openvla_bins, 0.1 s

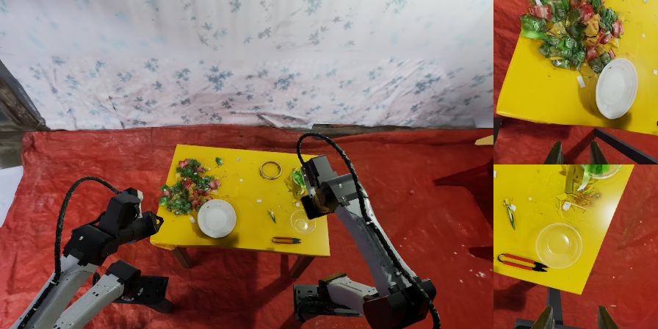R 212 128 837, 8 28 96, 94 -33 2, 36. L -274 176 847, 29 2 96, 88 -39 -26, 23. Camera 967, 2 -55 -83

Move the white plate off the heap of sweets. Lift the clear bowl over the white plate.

123 133 132 125 129 123 98 135 137 132 130 132 120 61
